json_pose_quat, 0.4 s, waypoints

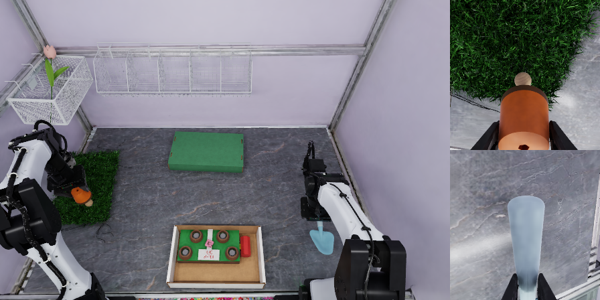R 241 -366 90, 8 -31 -95, -18 -94 29, 19. L 331 434 115, 1 -3 -100, 38 -92 3, 46. Camera -128 -54 864, 65 -1 -76, -1 -100 0
{"right": {"position": [0.241, -0.366, 0.090], "rotation": [0.153, 0.983, -0.081, 0.055], "gripper": 0.019}, "left": {"position": [0.331, 0.434, 0.115], "rotation": [0.017, 0.981, 0.193, 0.000], "gripper": 0.046}}

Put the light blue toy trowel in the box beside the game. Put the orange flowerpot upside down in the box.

{"right": {"position": [0.241, -0.319, 0.107], "rotation": [0.110, 0.994, 0.007, 0.027], "gripper": 0.008}, "left": {"position": [0.326, 0.380, 0.129], "rotation": [0.094, 0.979, 0.181, 0.000], "gripper": 0.036}}
